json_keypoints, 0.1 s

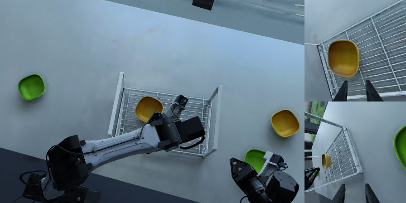R 227 -243 117, 63 46 -62, -25 -64 -73, 32. L 302 20 117, 46 22 -86, -23 -91 -35, 30. Camera 59 -15 1057, 31 8 -95, 25 -97 0
{"right": {"points": [151.0, -298.5, 191.4, 233.4, -226.2, 136.0, 220.3, -259.5, 97.7]}, "left": {"points": [246.4, -5.7, 219.9, 296.3, -2.4, 107.9, 307.6, 43.0, 125.4]}}

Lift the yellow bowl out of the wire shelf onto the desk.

{"right": {"points": [152.2, -298.0, 194.5, 236.3, -222.1, 146.8, 224.8, -254.1, 105.6]}, "left": {"points": [252.4, -11.4, 206.5, 304.3, -3.6, 95.7, 315.3, 41.0, 115.2]}}
